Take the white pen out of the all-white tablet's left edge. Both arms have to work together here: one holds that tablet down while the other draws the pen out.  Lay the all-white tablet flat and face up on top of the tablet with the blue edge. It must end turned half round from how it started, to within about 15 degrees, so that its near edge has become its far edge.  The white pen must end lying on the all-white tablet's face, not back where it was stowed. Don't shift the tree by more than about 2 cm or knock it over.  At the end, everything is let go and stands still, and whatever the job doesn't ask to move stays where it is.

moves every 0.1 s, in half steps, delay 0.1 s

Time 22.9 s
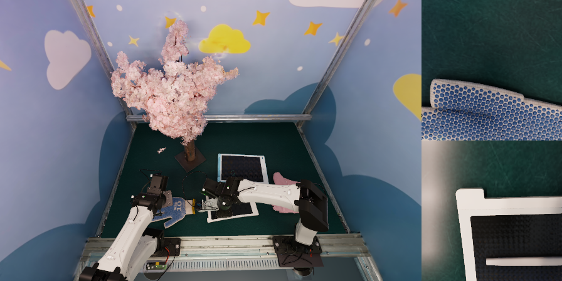C550 R516707313488599499490500599042 L447709331492593537599502515015

R490518485501498478500 L456484516516500505500
R494520483500498479500 L463482516514502504500
R500520484500498479500 L470484515514502504500
R503520488501498482500 L476484514511504504500
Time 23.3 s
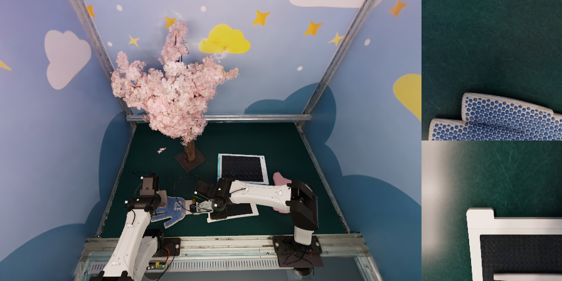C550 R511707311493600498487501599042 L441708332490591541598503518015

R505520491501498482500 L479484513511504504500
R503520490501498482500 L479484513511502504500
R503520490503498483500 L479484513512500503500
R504522489503498483500 L480484511512500503500
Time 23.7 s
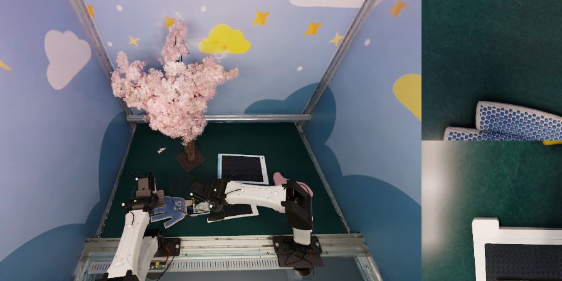C550 R509707310495600498486501599042 L438708333489590543598503518015

R509522492502500485500 L484484512510500503500
R512522495502502485500 L490484510510502503500
R515520497501502487500 L492484509508502502500
R515520497503502488500 L493486508508502502500
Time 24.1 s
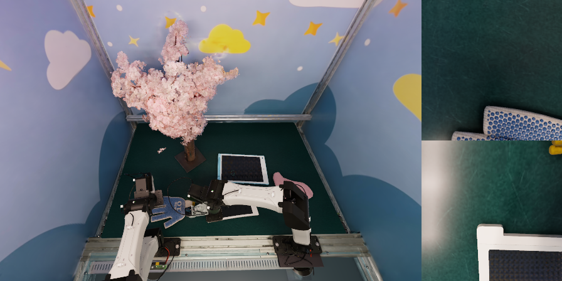C550 R508707309497600498485502599042 L436708333489589544598503519015

R515520497503502488500 L493486508508500502500
R515522497503502488500 L493486508508500502500
R514520496502500489500 L494488506505500503500
R511514497501500491500 L495492504
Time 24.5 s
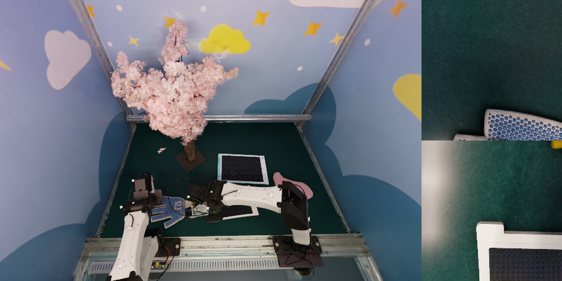C550 R508708309500600499485501599042 L436707333489588546598503519015

R507506500 L498494503
R505504499 L498494503
L498494503
L498494503
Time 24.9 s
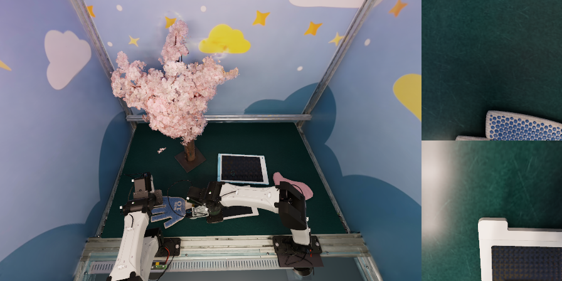C550 R510709309503600499485501599042 L436707334488588546598503518015

L498494503
L498494503
L498494503
L499496502
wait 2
